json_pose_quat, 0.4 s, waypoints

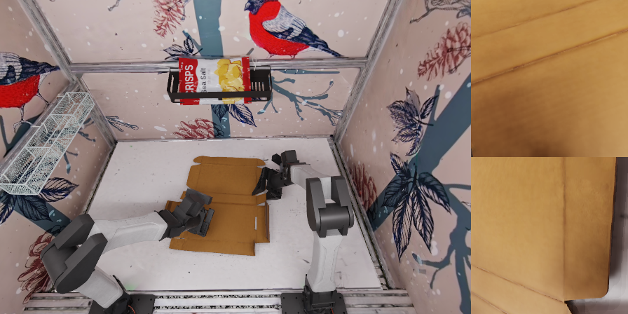R 383 -158 37, 24 62 -75, -6 -76 -65, 55. L 266 78 15, 54 -26 -80, -43 -90 1, 60. Camera -127 -76 887, 65 1 -76, 0 -100 -2
{"right": {"position": [0.383, -0.158, 0.037], "rotation": [0.341, -0.932, 0.070, -0.103], "gripper": 0.055}, "left": {"position": [0.266, 0.078, 0.015], "rotation": [0.073, 0.925, -0.207, 0.311], "gripper": 0.060}}

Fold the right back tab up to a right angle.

{"right": {"position": [0.388, -0.144, 0.058], "rotation": [0.333, -0.933, 0.081, -0.107], "gripper": 0.054}, "left": {"position": [0.261, 0.083, 0.010], "rotation": [0.072, 0.928, -0.212, 0.297]}}
